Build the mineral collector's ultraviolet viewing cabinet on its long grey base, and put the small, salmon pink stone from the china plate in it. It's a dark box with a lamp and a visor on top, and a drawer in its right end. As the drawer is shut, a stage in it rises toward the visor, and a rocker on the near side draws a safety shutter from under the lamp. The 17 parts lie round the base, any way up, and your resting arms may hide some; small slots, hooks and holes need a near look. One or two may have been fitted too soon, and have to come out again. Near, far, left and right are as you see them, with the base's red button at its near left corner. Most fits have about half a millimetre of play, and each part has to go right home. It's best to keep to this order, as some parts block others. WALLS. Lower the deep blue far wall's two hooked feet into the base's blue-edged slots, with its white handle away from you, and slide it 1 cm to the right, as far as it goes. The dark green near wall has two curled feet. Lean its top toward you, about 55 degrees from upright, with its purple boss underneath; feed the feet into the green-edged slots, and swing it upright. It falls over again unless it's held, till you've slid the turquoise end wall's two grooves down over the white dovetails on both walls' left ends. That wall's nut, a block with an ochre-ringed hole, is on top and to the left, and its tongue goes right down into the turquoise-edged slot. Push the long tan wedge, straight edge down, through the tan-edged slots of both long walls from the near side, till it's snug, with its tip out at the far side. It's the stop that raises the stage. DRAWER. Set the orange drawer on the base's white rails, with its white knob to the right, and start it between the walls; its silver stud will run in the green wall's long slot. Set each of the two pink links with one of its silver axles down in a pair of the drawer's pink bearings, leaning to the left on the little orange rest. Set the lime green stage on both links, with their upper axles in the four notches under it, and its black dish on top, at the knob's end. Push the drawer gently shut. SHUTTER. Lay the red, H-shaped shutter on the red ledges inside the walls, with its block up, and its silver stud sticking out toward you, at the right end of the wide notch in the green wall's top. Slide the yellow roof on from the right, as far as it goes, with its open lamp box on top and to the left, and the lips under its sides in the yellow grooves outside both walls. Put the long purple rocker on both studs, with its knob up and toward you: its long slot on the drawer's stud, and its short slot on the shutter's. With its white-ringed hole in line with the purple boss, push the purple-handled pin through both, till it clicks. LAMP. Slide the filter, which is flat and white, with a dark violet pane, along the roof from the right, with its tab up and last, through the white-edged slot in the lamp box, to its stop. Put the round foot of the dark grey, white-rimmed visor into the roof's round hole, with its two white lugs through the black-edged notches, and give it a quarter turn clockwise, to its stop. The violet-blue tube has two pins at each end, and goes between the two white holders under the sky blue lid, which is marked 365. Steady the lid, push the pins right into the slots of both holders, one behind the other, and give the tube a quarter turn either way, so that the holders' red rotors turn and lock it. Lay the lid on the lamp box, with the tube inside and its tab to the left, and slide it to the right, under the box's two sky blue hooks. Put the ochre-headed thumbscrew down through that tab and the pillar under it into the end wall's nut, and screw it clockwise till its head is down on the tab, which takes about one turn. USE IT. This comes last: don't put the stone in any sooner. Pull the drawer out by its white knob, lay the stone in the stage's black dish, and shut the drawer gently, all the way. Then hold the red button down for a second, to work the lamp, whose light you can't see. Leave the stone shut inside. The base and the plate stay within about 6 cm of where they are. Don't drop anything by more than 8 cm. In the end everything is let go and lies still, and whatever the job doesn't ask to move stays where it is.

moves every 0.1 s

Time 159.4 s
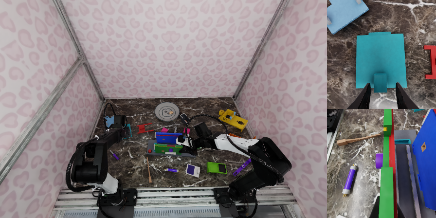C549 R520703337424565498503506600010 L430710372487585551596499527039

R502506496 L496512503
R502505496 L496510503499500500500
R502506496 L496508503
R502506496 L495509502
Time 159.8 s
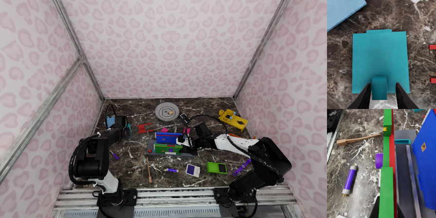C549 R520703337424565498503506600010 L430714373486585550596500527039

R502506496 L496506502
R502506496 L496507500499500500500
R502506496 L496508499498500500500
R502506496 L496508498
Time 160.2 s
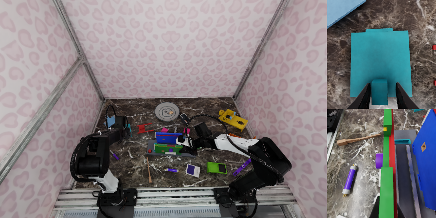C549 R520703337424565498503506600010 L429715373486586550596500527039

R502506496 L496506498
R502505496 L496503499
R502505496 L496502499
R502506496 L496502498
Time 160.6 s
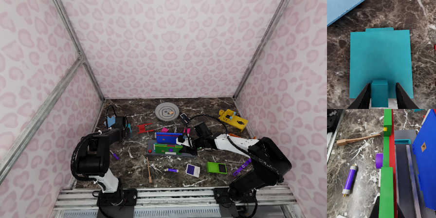C549 R520703337424565498503506600010 L429716374486586549596500527039

R502506496 L496503498
R502506496 L497503498
R502506496 L498502498
R502505496 L500501499
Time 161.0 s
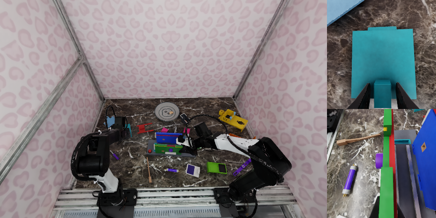C549 R520703337424565498503506600010 L428716373486586549596500528039

R502506496
R502506496
R502506496
R502506496
